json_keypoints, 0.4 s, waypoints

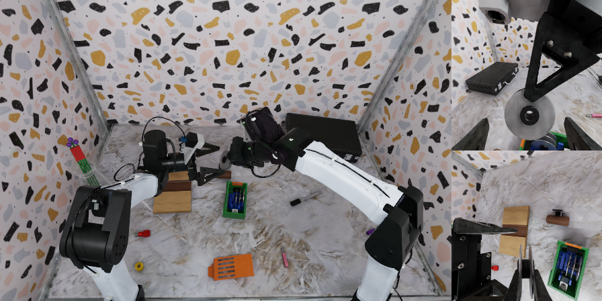R 373 40 255, 51 47 -72, 14 -87 -48, 14. L 375 82 228, 16 -99 -5, -99 -16 -4, 84. Camera -136 88 848, 66 -4 -75, -2 -100 3
{"right": {"points": [311.4, -16.7, 340.7, 370.6, 54.9, 262.8, 375.3, 25.6, 246.8]}, "left": {"points": [356.2, 200.7, 233.3, 324.0, 74.2, 225.4, 426.6, 90.5, 229.8]}}

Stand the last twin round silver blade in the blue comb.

{"right": {"points": [306.1, 24.0, 265.5, 366.0, 43.8, 162.9, 364.4, 24.1, 160.1]}, "left": {"points": [315.1, 256.0, 222.3, 296.3, 129.0, 196.2, 394.3, 151.7, 226.7]}}
